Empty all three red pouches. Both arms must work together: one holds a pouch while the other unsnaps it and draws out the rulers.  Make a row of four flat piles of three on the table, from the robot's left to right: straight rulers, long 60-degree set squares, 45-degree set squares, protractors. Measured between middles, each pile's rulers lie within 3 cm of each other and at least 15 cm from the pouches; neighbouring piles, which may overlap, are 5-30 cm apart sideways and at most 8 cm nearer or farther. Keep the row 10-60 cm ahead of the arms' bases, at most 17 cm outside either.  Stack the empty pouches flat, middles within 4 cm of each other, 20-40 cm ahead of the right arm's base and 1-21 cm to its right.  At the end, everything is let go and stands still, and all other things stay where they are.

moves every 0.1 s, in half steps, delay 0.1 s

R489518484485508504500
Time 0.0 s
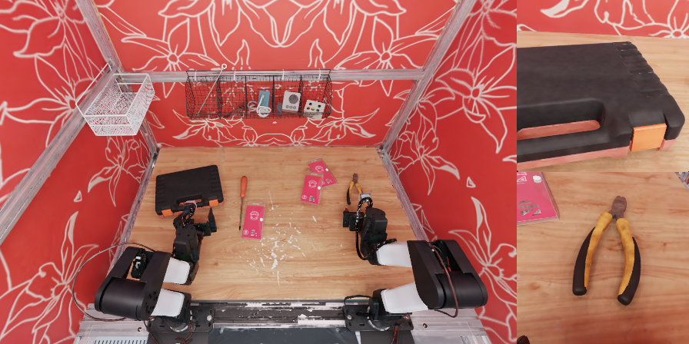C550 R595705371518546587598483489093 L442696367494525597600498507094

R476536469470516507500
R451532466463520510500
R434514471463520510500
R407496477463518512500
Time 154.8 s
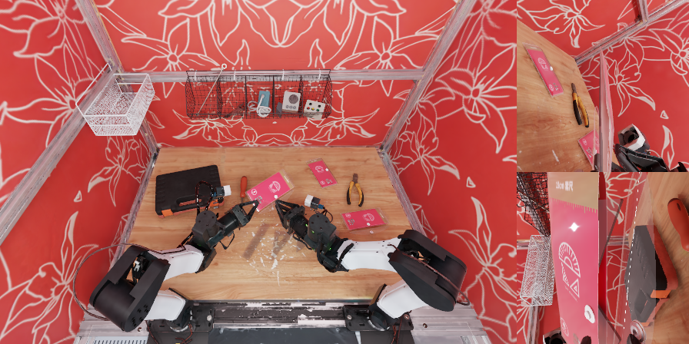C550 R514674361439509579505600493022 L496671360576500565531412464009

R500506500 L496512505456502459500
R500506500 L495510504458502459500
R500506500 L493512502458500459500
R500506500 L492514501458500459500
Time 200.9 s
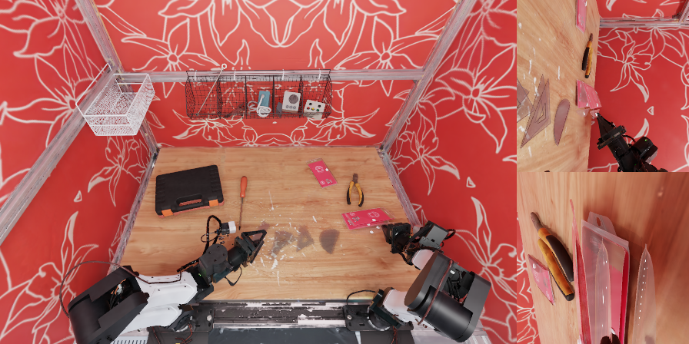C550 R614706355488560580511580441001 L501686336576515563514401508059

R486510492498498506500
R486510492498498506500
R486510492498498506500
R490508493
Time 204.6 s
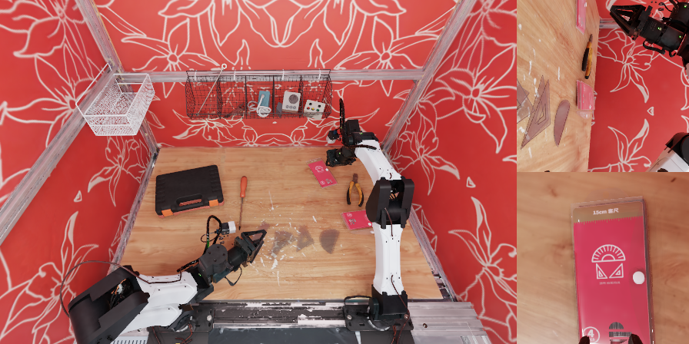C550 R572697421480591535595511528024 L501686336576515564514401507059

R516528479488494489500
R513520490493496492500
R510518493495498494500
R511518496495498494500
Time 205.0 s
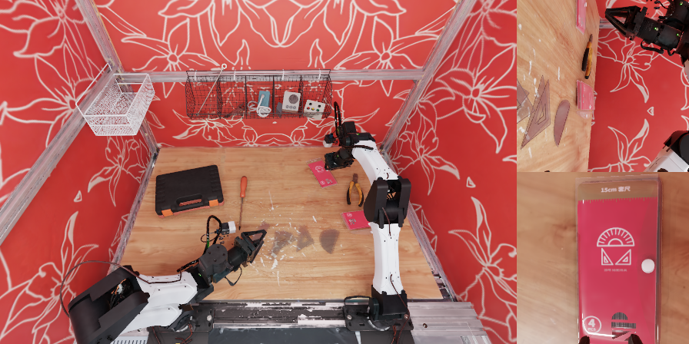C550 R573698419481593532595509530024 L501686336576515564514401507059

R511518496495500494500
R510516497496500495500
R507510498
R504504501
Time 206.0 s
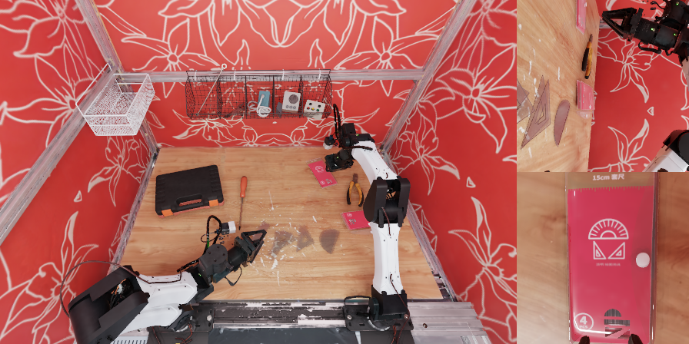C550 R574700419484594530595507530024 L501686336576515564514401507059

R497500500500500500540
R497498500500500500540
R500498500500500500531
R500498500500500500521
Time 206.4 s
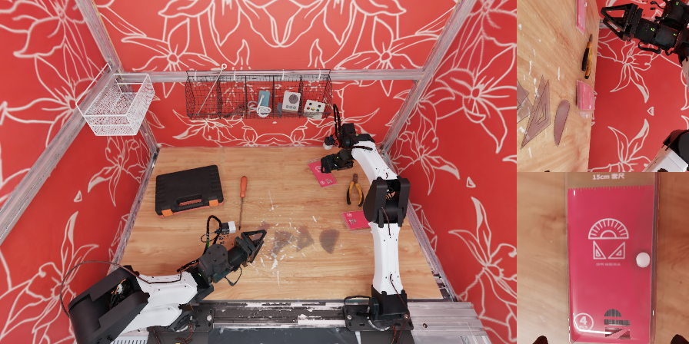C550 R574701419484594530595507530080 L501686336576515564514401507059

R499496502500500500506
R499496502
R499496502
R499494502
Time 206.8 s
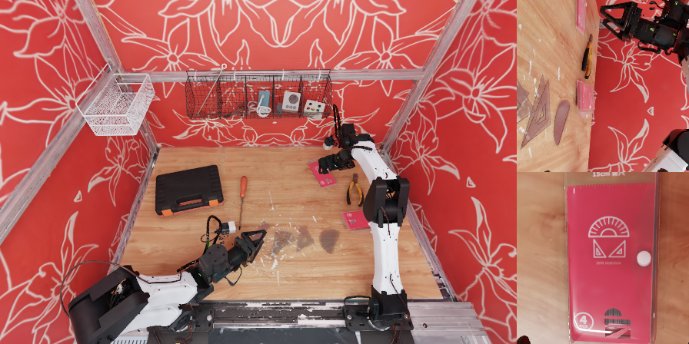C550 R574701418484594529595507530093 L501686336576515564514401507059

R498506513503500502500
R495516524
R490538543505500504500
R487558558505500506500
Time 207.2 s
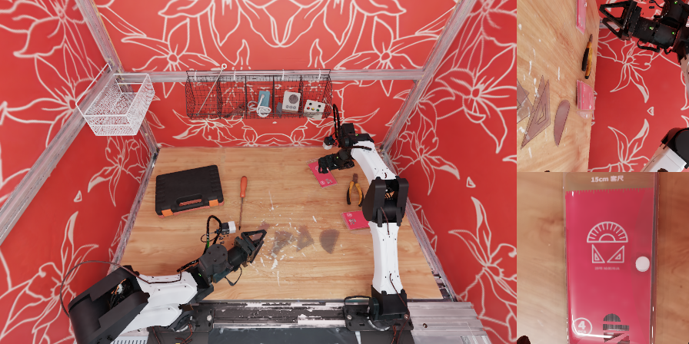C550 R574702420484594530595507530093 L501686336576515564514401507059

R487562548504500508500
R488556533504500508500
R487538518505500506500
R488524516506500505500
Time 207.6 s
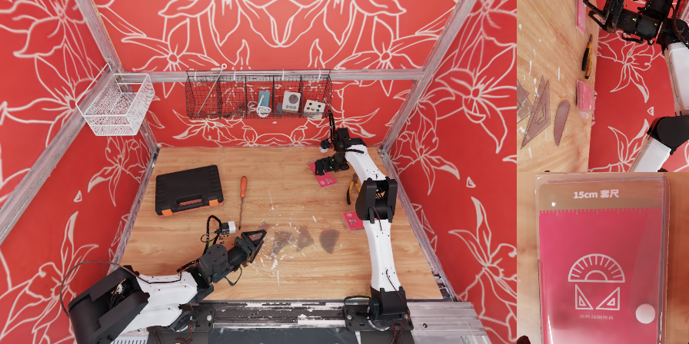C550 R573713426482594530595508531093 L501686336576515564514401507059

R484520508505502504500
R479510504506502502500
R483510502504502498500
R485506504506502495500
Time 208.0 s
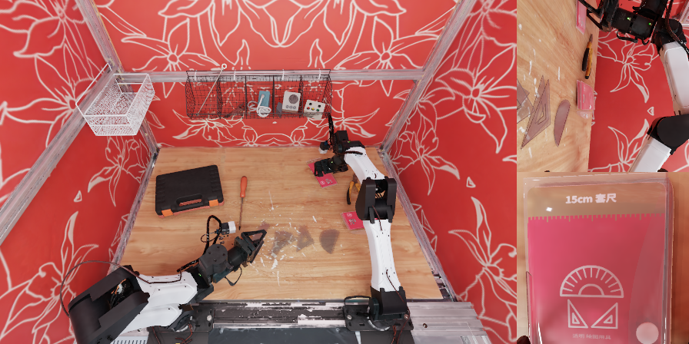C550 R573716427482593532595508530093 L501686336576515564514401507059

R486508502506500489500
R487512500506500485500
R488514499505502484500
R491518496505502484500
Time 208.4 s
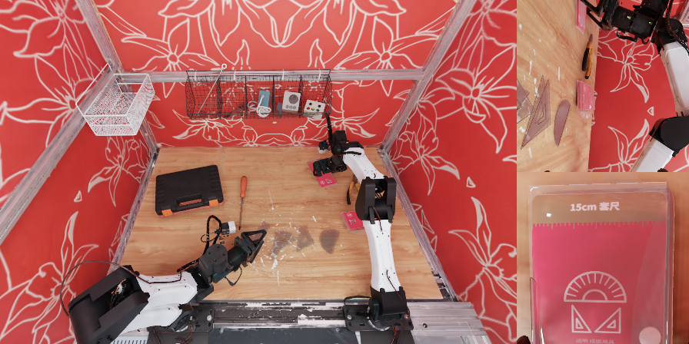C550 R572715428486593535595503530093 L501686336576515564514401507059

R494520495502502487500
R495522494500502490500
R495522494498502493500
R493524492498502493500
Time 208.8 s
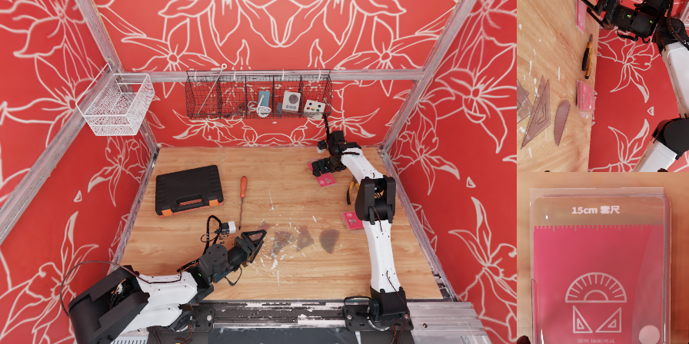C550 R572715428489592537595500530093 L501686336576515564514401507059

R493524492496502495500
R495522494
R496524492
R496524492
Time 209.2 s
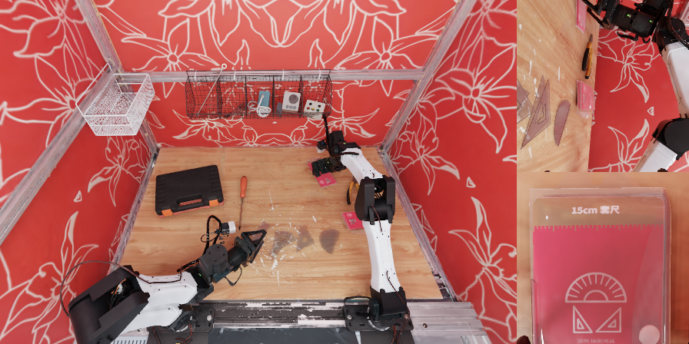C550 R572715429489592537595499530093 L501686336576515564514401507059

R496524492
R496524492
R496524492
R496524492
R496524492
R496524492497500498484
R499524492497500498484
R503524492496502495490
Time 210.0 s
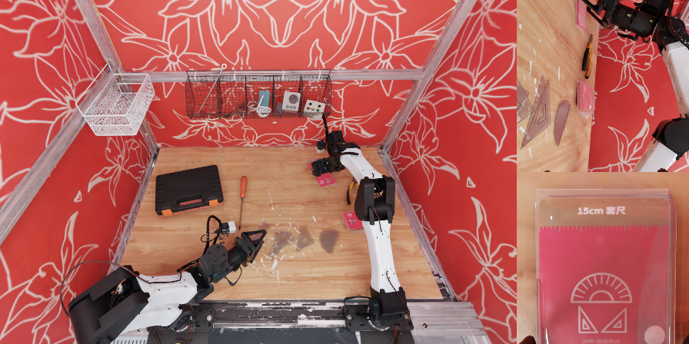C550 R570715429489592538595499530078 L501686336576515564514401507059

R507524490494502495500
R507524490494502495500
R507524490494502495500
R507524490494502495500
R507524490494502495500
R507522490494502495500
R507522490495502496500
R507522490495500496500
R507522490495500496500
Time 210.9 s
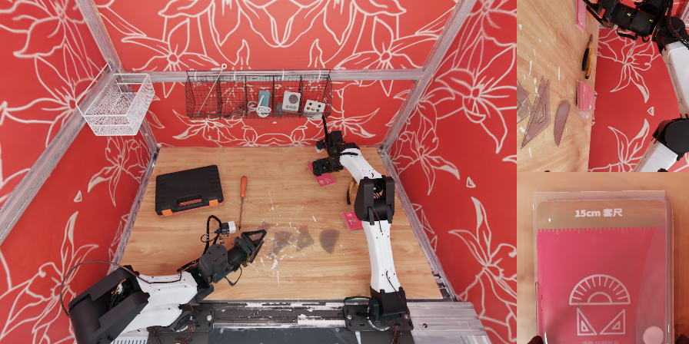C550 R570715429489592538595499530078 L501686336576515564514401507059

R507522490492500497500
R507522490492502497500
R507522490494502495500
R504512491494500495516
R500504493494500495516
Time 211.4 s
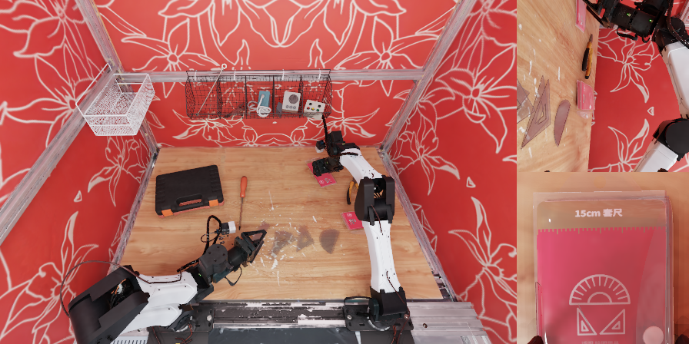C550 R571715429491592539596497530084 L501686336576515564514401507059

R493496492494498498510
R482490491492494501500
R482490491493494502500
R483492490494494505500
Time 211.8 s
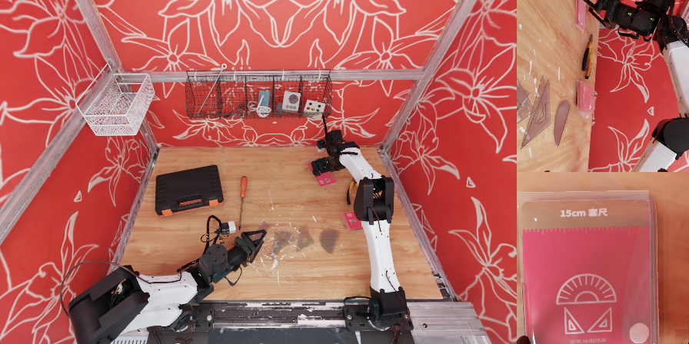C550 R572714429494592538596494529093 L501686336576515564514401507059

R483492490495494506500
R482492491495494506500
R482496491497494508500
R482502494498494506500
R485510494498494506500
